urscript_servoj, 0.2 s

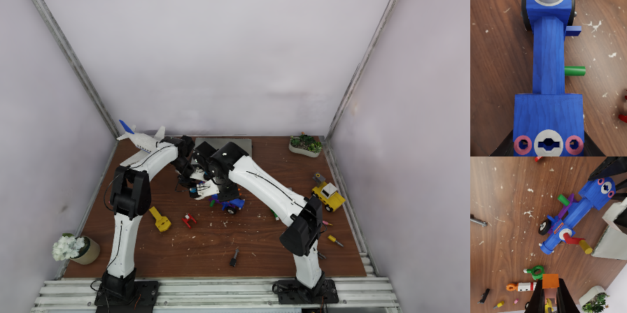R joints 48 111 118 -90 7 -56, 268 -31 219, 18 0 -98, 95 24 18, 13. L joints -19 134 113 -75 31 98, 385 83 68, -21 -47 -86, -91 42 0, 52. Camera -120 -53 896, 63 -1 -78, -1 -100 1
servoj([0.8393, 1.9434, 2.0621, -1.5687, 0.1220, -0.9700]) # right
rq_move(220) # right
servoj([-0.3313, 2.3307, 1.9809, -1.3028, 0.5331, 1.7075]) # left
rq_move(116) # left

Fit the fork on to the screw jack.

servoj([0.8889, 1.9709, 2.0669, -1.5313, 0.1747, -1.1656]) # right
rq_move(255) # right
rq_move(153) # left
